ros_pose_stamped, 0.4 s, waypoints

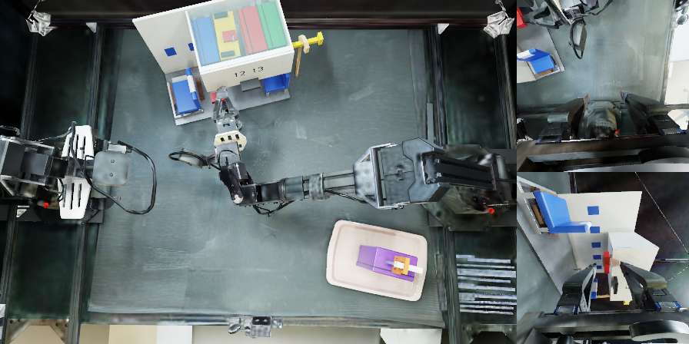R 175 87 138, 97 25 -1, 1 0 100, 46. L -16 278 205, 0 -30 -95, -100 0 0, 62. Camera -112 0 867, 17 1 -99, 1 -100 -1
right_pose: {position: {x: 0.1750, y: 0.0867, z: 0.1377}, orientation: {x: 0.435, y: 0.560, z: 0.557, w: 0.432}}
right_gripper: {position: 0.0458}
left_pose: {position: {x: -0.0165, y: 0.2781, z: 0.2046}, orientation: {x: 0.700, y: -0.698, z: 0.108, w: 0.106}}
left_gripper: {position: 0.0622}

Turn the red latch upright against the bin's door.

right_pose: {position: {x: 0.1727, y: 0.0872, z: 0.1372}, orientation: {x: 0.434, y: 0.562, z: 0.557, w: 0.431}}
right_gripper: {position: 0.0420}
left_pose: {position: {x: -0.0163, y: 0.2783, z: 0.2044}, orientation: {x: 0.700, y: -0.698, z: 0.108, w: 0.105}}
left_gripper: {position: 0.0630}
